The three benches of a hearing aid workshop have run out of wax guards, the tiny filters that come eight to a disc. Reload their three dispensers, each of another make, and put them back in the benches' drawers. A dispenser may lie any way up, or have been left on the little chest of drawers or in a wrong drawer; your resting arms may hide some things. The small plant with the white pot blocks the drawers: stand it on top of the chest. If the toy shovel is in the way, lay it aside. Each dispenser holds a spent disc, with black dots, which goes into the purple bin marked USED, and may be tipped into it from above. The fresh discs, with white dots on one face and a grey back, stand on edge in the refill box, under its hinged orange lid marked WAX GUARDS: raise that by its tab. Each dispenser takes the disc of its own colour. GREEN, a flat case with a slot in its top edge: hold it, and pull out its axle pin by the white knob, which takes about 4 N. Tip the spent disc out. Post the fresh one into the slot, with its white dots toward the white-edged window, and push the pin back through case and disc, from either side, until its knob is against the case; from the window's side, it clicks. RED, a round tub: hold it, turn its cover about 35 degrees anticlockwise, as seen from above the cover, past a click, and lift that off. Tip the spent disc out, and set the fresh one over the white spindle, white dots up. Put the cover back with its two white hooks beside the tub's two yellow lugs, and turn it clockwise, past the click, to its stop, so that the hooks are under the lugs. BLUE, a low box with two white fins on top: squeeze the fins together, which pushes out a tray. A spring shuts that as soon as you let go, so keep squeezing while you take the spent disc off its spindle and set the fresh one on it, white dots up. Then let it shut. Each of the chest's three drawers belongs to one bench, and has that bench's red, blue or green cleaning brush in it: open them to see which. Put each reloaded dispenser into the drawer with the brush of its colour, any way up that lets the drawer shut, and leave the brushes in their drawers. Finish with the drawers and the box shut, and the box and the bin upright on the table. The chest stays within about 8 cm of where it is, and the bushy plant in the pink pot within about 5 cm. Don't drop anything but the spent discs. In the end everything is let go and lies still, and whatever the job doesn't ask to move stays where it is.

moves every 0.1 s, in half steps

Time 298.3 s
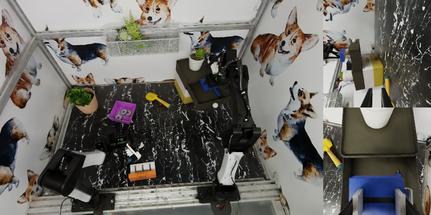C556 R558668406487580559596495528058 L475708345593521531480598494013

R501550512486500499500
R500586496482500501500
R498596496484500501500
R498578496492500500500
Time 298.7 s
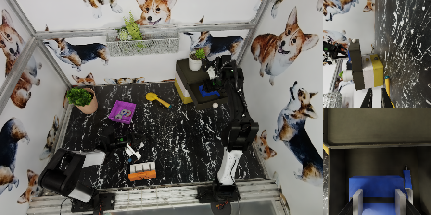C556 R558684405487587547596499529058 L475708345593521531480598494013

R498546500502500500500
R498518502506500500500
R498508500506500500500
hold
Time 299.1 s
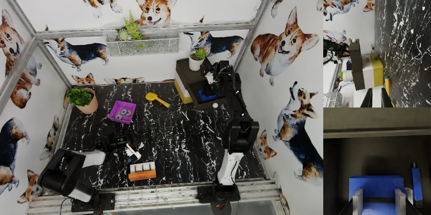C556 R558690404487588546596499529058 L475708345593521531480598494013

hold
R498496500
R498494500
R498496498
